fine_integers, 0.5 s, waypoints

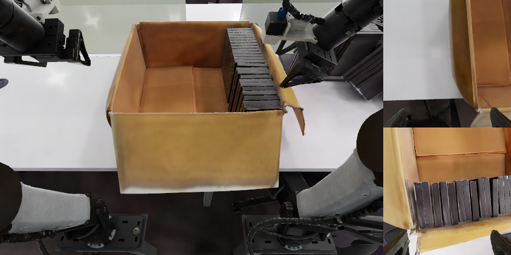R 296 -201 287, 23 41 -88, 97 -7 22, 92. L 275 274 318, 47 -2 -88, 0 -100 2, 93. Camera -80 -2 565, 59 2 -80, 1 -100 -1
29595,-20147,28705,-20915,-20354,-6991,9204,27455,27422,31844,30278,13,7498,9320

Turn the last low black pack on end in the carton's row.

done
